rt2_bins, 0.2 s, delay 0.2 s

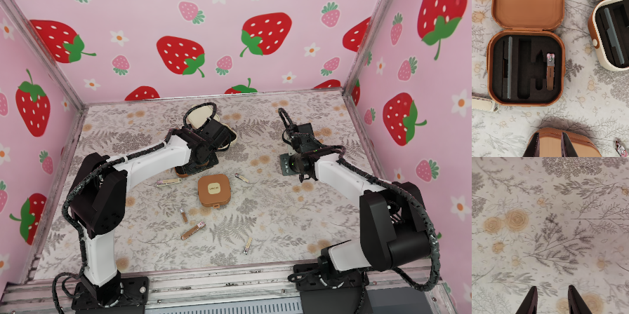R 331 -243 92, 52 5 -85, 9 -100 0, 29. L 361 53 89, 43 11 -89, 32 -95 4, 20. Camera -136 -45 849, 56 -2 -83, -7 -100 -2

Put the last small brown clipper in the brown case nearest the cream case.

0 128 128 128 128 128 128 172 96 148 117 129 137 127 177
